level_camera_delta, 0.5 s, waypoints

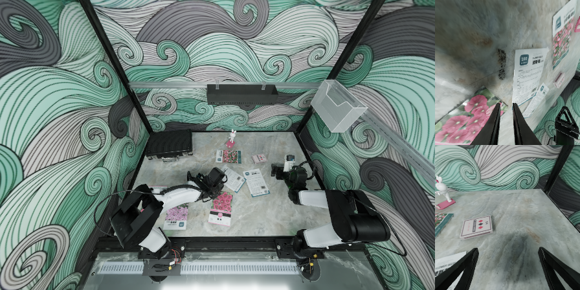R 374 715 441, 4 41 91, 100 -1 -4, 90. L 10 747 326, 33 85 41, 51 -53 68, 18. Camera 795, 0 77 64, 100 0 0

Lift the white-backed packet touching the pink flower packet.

R500500500500500500500 L512497506507500496501
